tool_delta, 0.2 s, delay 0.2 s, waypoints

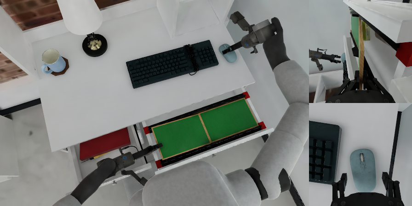R 376 977 603, -15 94 30, 89 0 46, 72. L 27 1041 141, 89 21 41, -20 98 -7, 6. Camera 1028, 0 95 31, 100 0 0

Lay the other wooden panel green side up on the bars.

R500500501500500500501 L500500501500500500494
